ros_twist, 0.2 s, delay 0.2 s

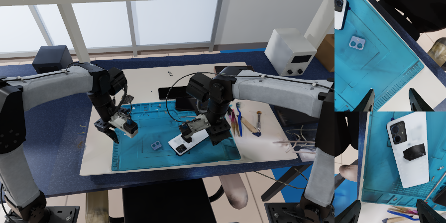R 246 -132 106, 4 1 -100, 94 33 4, 82. L 243 171 100, -25 -28 -93, -79 62 3, 51. Camera -157 19 710, 64 -1 -77, -1 -100 0

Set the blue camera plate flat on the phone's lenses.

right_twist: {linear: {x: -0.020, y: -0.086, z: 0.046}, angular: {x: 0.01, y: 0.01, z: -0.31}}
right_gripper: {position: 0.082}
left_twist: {linear: {x: 0.002, y: -0.041, z: -0.014}, angular: {x: 0.05, y: -0.16, z: -0.15}}
left_gripper: {position: 0.050}
